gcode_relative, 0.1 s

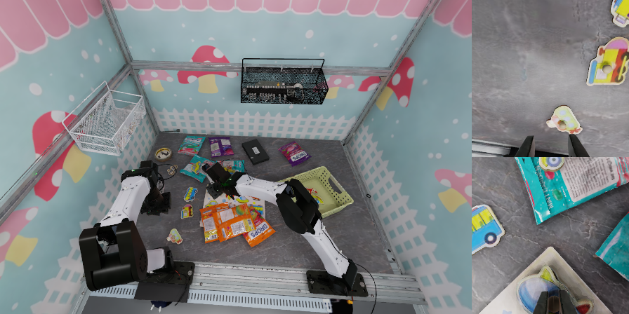R 354 178 35, 41 42 -81, 73 -69 1, 11. L 190 355 101, 0 0 -100, 26 -97 0, 28. Camera -117 55 833, 64 3 -77, 6 -100 1

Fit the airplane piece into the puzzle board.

T1 G91 G1 X0.0 Y-0.3 Z-0.1 A0.0 B0.0 C0.0 S6.9
T2 G91 G1 X0.0 Y0.0 Z0.0 A0.0 B0.0 C0.0 S28.0
